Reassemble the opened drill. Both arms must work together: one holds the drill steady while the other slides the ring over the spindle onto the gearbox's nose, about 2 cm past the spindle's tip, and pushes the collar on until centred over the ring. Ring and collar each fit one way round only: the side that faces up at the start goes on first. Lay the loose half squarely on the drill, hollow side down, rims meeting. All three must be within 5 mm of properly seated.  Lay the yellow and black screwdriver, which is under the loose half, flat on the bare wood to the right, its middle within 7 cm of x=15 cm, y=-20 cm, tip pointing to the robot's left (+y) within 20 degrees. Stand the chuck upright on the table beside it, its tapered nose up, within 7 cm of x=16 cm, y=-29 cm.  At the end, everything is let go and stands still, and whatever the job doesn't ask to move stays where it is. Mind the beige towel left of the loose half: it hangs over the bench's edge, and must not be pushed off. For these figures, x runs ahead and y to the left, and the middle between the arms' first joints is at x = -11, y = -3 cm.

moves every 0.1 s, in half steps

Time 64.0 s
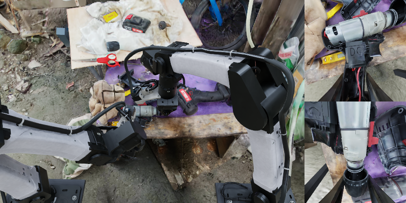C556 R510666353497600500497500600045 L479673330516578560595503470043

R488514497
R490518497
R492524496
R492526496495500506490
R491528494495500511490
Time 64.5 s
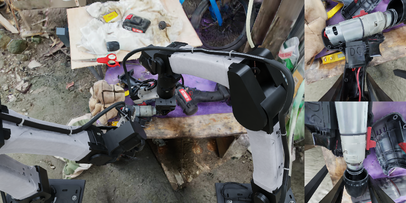C556 R509666353496600501497499600045 L479673330516578560596502471043

R489528491493500520490
R489522488491500529490
R487512485490498537490
R500506483489498535490 L504500499
R507506485489498523490 L504500499
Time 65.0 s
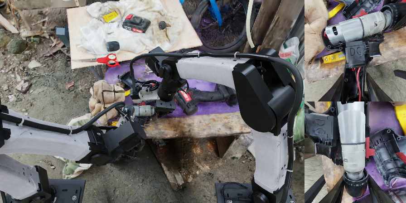C556 R504669353478598502498498600045 L478673330516578560596503472043

R508506484489498513490
R508508487492498506490
R509508489494498505490
R510508490495498504490
R510506490
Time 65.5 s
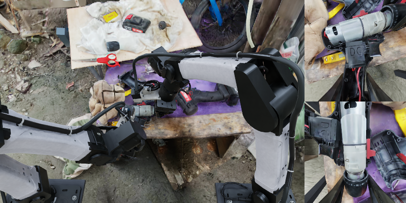C556 R504669353473596500498500600045 L478673331515578560596503471043

R512506489
R513506491
R511506492
R511506492
R511506492
R511506492
R511506492
R507508492495498511490
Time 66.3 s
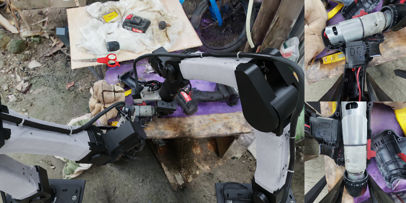C556 R504669352472596499497500600045 L478673331516578560596503471043

R501510494494498519490
R494510495495500516490
R491510491494500509490
R491508491
R491506491495500496490
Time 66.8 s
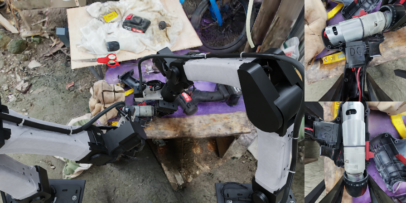C556 R503669353465594499497500600045 L478673331516578560596503471043

R491506491497500492490
R492504496497500492490
R492506499498500494490
R493508500
R491508501
